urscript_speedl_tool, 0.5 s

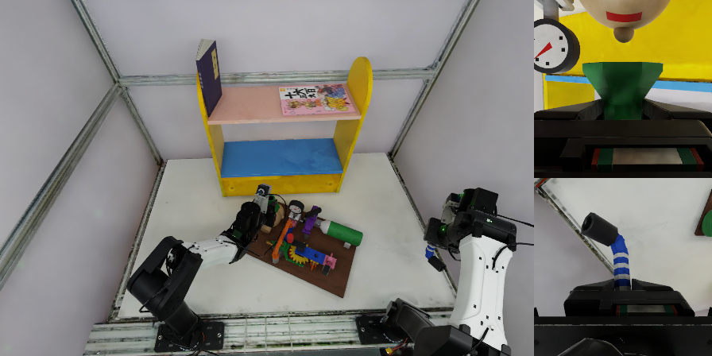R 478 658 322, 23 90 36, -89 4 46, 21. L 1 721 504, 43 27 86, -90 2 44, 33. Camera 877, -1 76 65, 100 2 0

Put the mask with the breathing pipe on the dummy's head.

speedl(in_tool([0.000, 0.000, 0.000, 0.00, 0.00, 0.00]), a=5) # right
rq_move(235) # right
speedl(in_tool([0.001, 0.000, 0.000, 0.00, 0.00, 0.00]), a=5) # left
rq_move(206) # left
